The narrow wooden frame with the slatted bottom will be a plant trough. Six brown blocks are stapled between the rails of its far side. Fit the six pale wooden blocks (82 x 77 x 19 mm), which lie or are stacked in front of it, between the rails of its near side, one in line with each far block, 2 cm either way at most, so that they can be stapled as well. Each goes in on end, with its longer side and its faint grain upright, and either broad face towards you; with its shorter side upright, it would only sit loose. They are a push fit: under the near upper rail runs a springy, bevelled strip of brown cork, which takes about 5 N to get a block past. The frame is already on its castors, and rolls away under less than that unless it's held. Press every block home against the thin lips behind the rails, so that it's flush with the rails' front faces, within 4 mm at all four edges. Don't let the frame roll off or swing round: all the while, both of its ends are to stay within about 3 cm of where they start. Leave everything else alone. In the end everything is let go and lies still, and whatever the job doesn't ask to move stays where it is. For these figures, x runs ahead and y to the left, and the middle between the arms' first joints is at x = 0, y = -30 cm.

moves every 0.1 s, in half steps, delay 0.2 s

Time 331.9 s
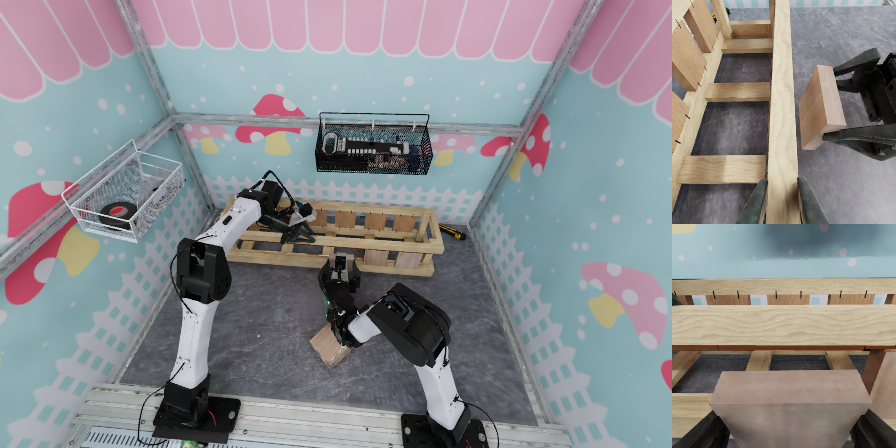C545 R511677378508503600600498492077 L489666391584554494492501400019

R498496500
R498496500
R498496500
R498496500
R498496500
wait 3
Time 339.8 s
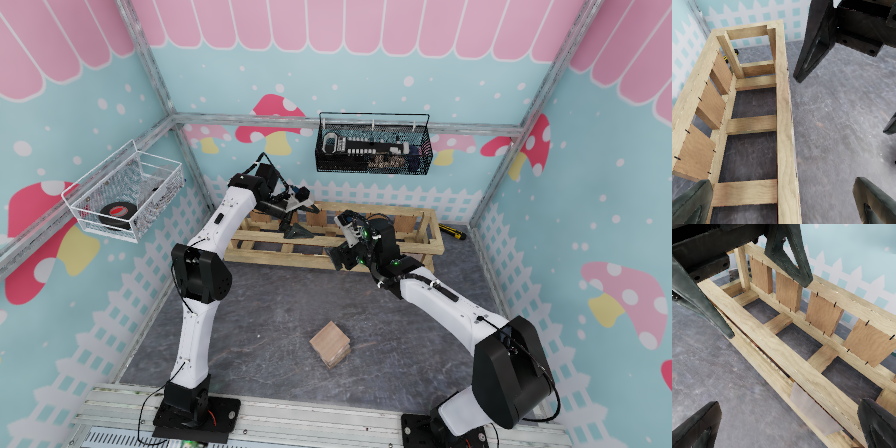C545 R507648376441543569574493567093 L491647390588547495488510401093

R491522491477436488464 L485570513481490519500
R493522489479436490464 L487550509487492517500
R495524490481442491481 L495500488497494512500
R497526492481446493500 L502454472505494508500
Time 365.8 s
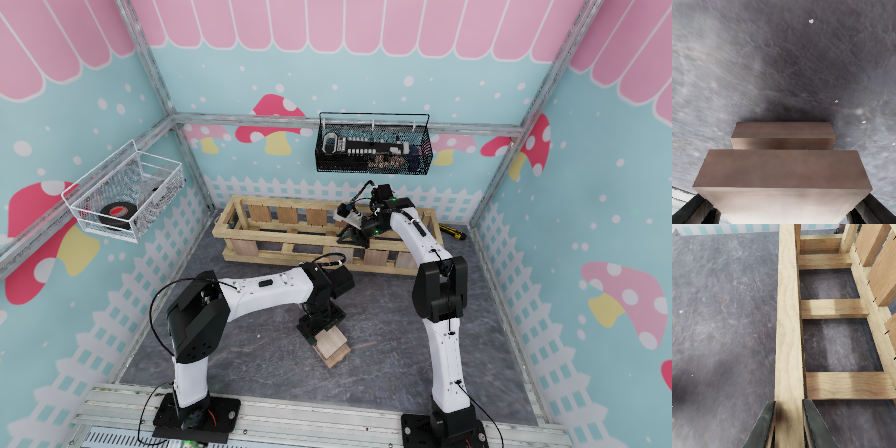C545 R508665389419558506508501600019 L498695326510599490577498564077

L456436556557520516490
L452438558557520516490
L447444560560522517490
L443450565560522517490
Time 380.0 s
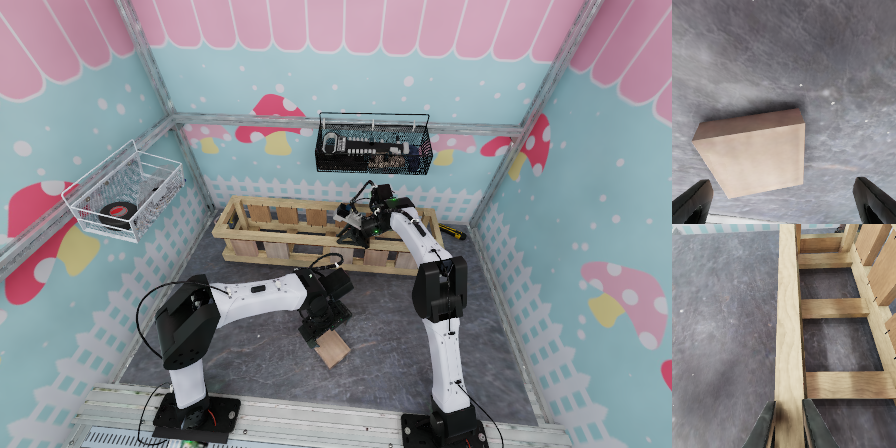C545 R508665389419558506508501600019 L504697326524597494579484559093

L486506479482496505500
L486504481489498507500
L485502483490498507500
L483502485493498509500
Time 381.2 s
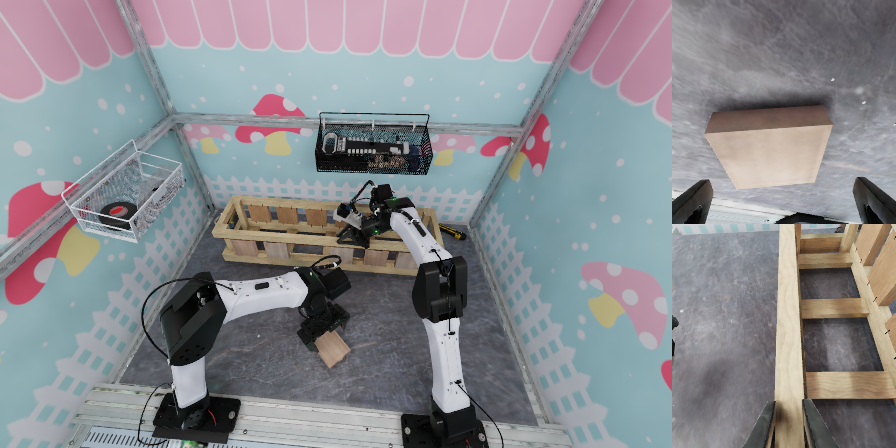C545 R508665389419558506508501600019 L502698323524596483577492564093

hold
L500506500498500502500
L498514500
L496526498494500506500
L494532498495500508500
L496536498495500508500
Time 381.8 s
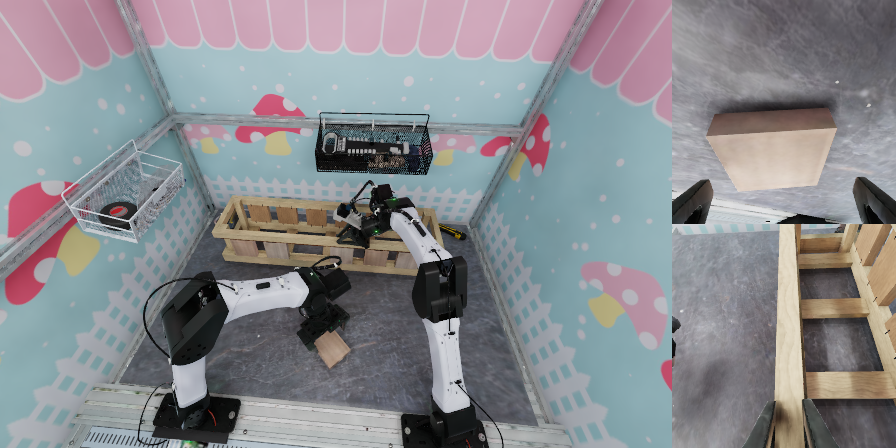C545 R508665389419558506508501600019 L502699323523596482577493564093

L498534500496500506500
L500530502498502504500
L502528506
L504518506500502500460
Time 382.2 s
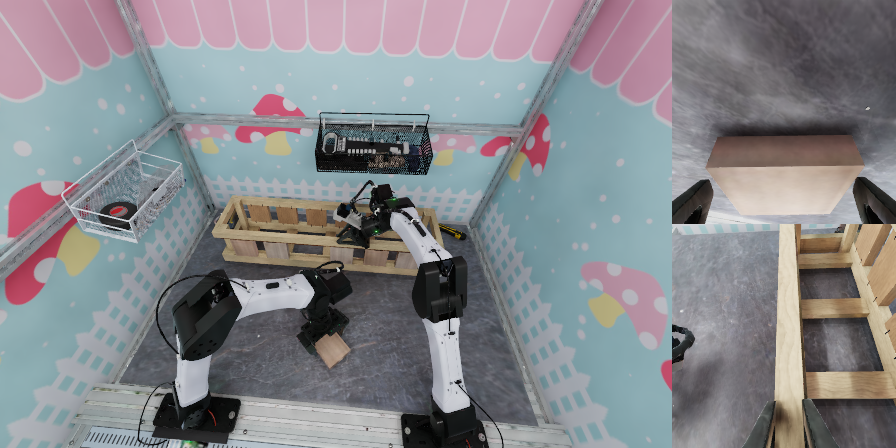C545 R508665389419558506508501600019 L501705322518596479577500564093

L504510506502502500460
L502504504502502500460
L502504504502502500460
L502504504502502500460
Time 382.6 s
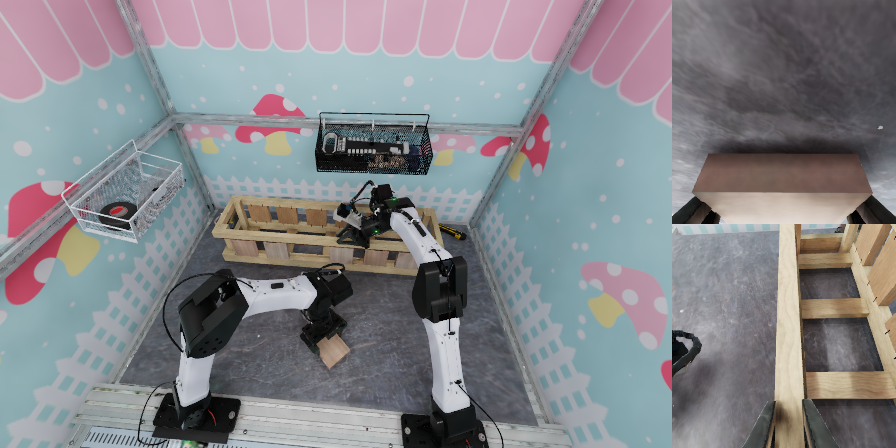C545 R508665389419558506508501600019 L501707322517596478577501564077

L494484502500502504490
L486462501501502508490
L481442516513506511490
L476432530527510512490
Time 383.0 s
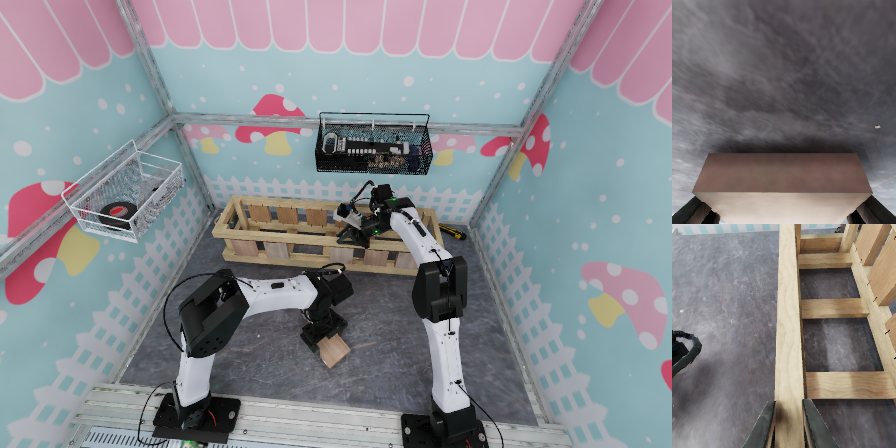C545 R508665389419558506508501600019 L501706322516596478577501564077

L475434540541514513490
L475436544549516512490
L478438548555518514490
L480440550557522516490
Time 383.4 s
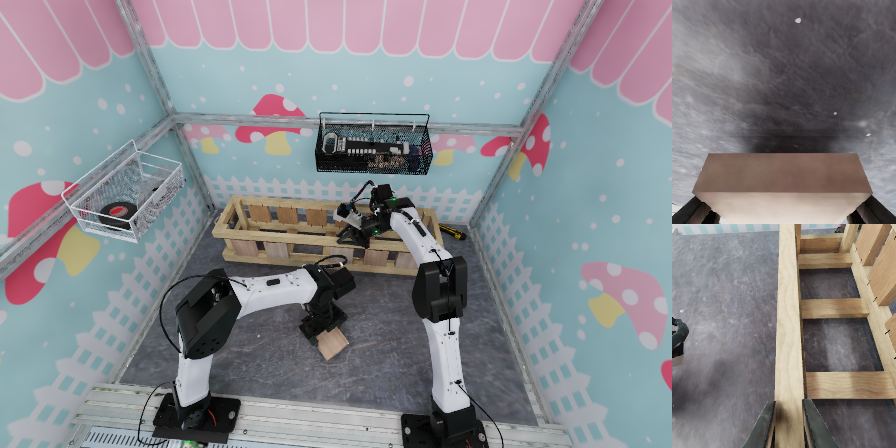C545 R508665389419558506508501600019 L500700327511599488579499562077

L480440554559522515490
L479438562559522513490
L479436568561520511490
L479438570561520511490
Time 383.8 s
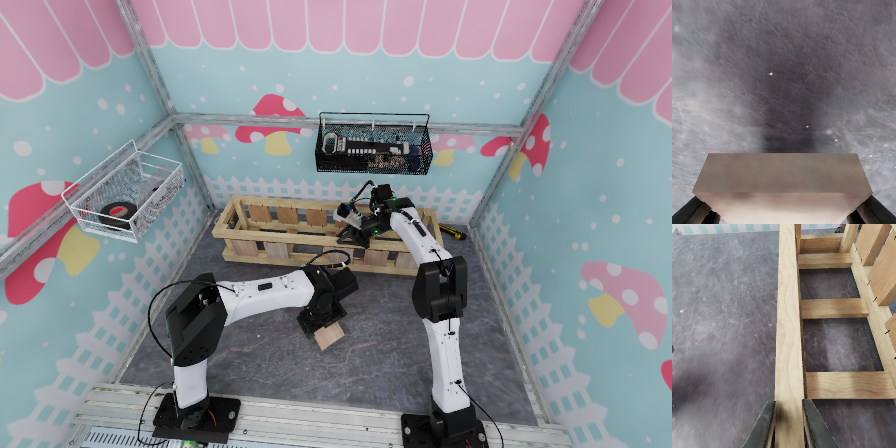C545 R508665389419558506508501600019 L497695333503599511585492553077

L479442570561522513490
L480444572561522515490
L482444576563522515490
L484440577565520513490
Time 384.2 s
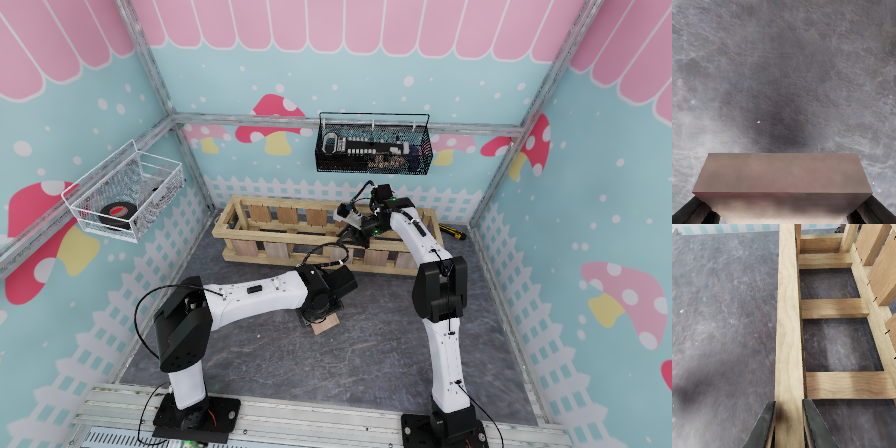C545 R508665389419558506508501600019 L494689342498594534590486542077

L484436579567520511490
L486432583567518509490
L489428585569518509490
L489424589569516509490
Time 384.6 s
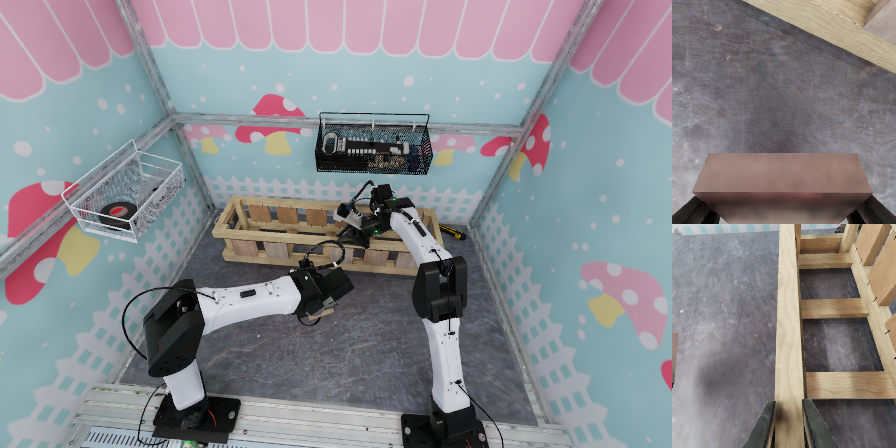C545 R508665389419558506508501600019 L491686351497583556595485528077

L489422587571514507490
L491418585573514506490
L490414581573514504490
L492408579574514502490
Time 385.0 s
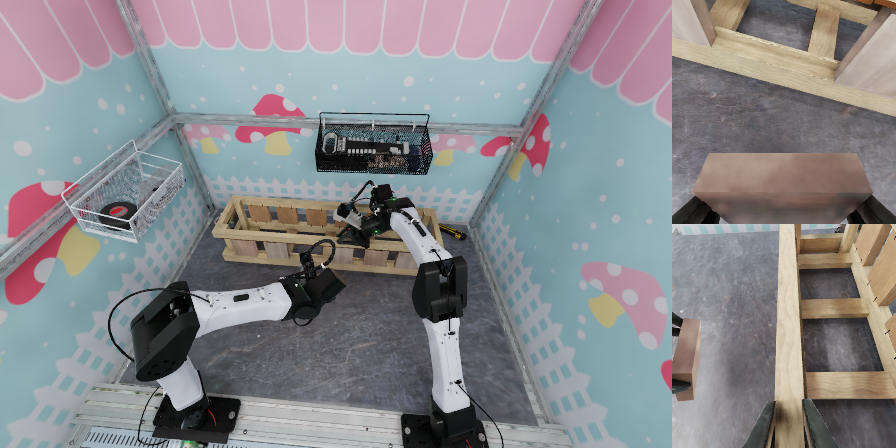C545 R508665389419558506508501600019 L489683360498566575598487514077

L490414573572512502490
L487420565568510501490
L488430557564510501490
L490444549556508502490
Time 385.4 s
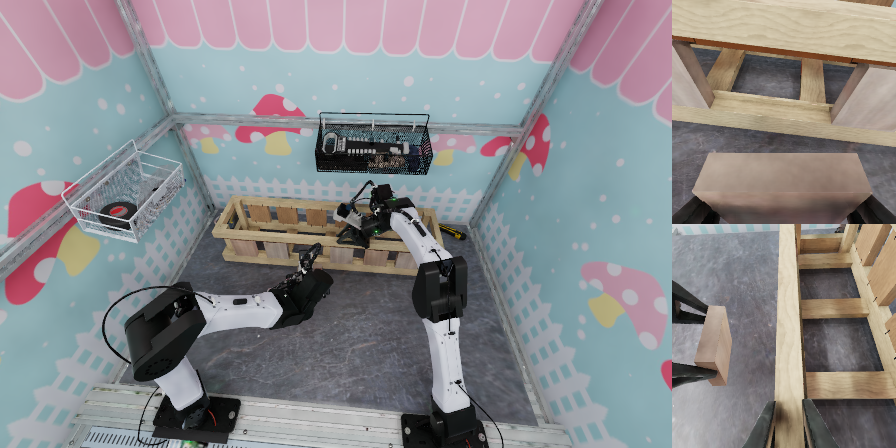C545 R508665389419558506508501600019 L486681370503546589600492501077

L493454537548506502490
L498454528540506499490
L500452522536506495490
L500458520532504494490
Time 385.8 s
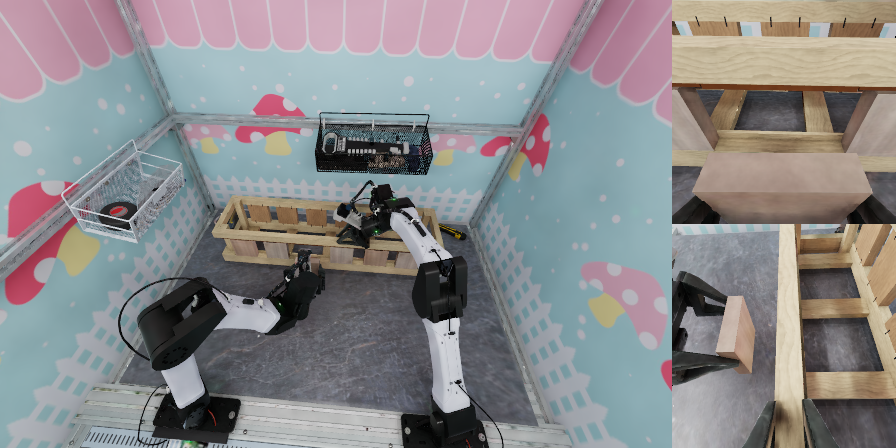C545 R508665389419558506508501600019 L483681376505529596600500495077

L497466516528504496490
L497472514526504496490
L495472512526504496490
L496468506522504494490
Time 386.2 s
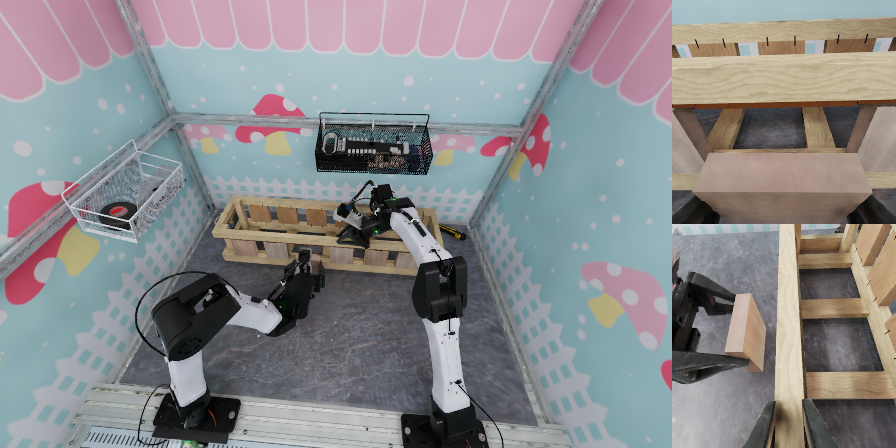C545 R508665389419558506508501600019 L484680379507520598600503493077

L496464502517502493490
L498462500515502491490
L498464500513500489490
L496466498513500489490
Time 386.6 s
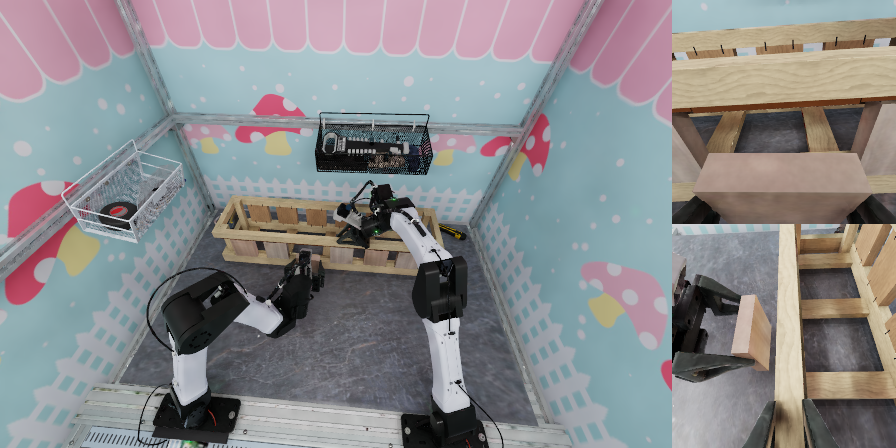C545 R508665389419558506508501600019 L483681381508516598599505491077

L496468498513500491490
L496470498511500491490
L498474500509500491490
L498480500508500493490
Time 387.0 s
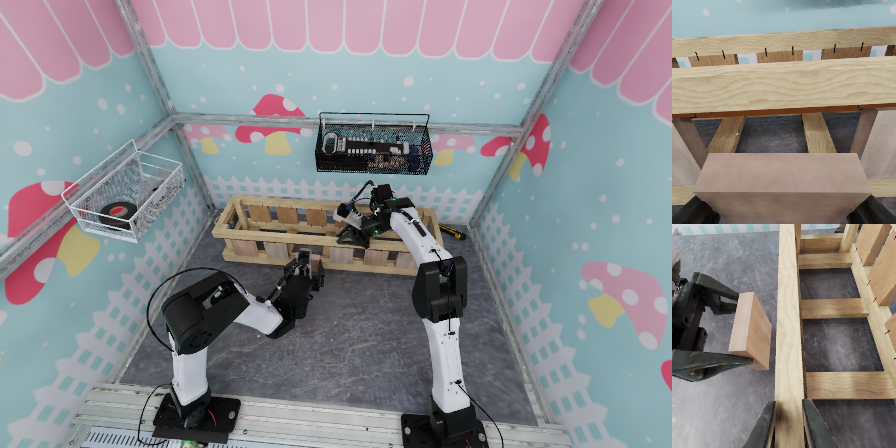C545 R508665389419558506508501600019 L483679381508514599600504491077

L500484500504500496490
L500490500
L500494500
L500494500
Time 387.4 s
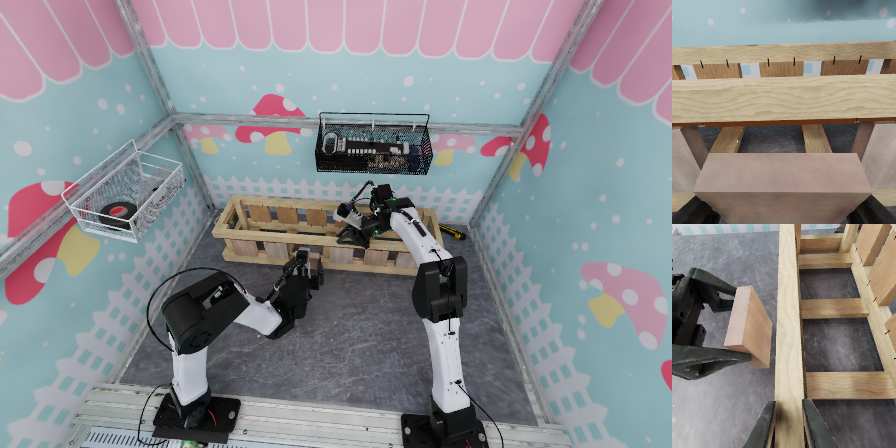C545 R508665389419558506508501600019 L483677381509510599600502491077

L500496500
hold
hold
L500504500
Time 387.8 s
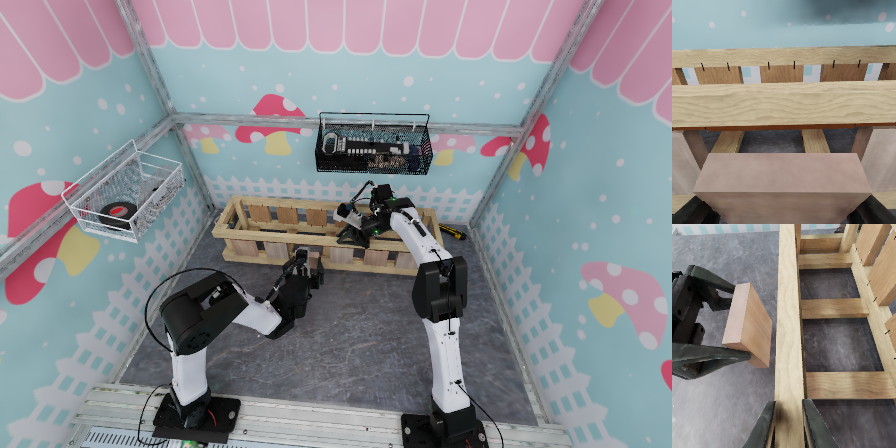C545 R508665389419558506508501600019 L483676381509509599600501491077

L500504500
hold
hold
hold
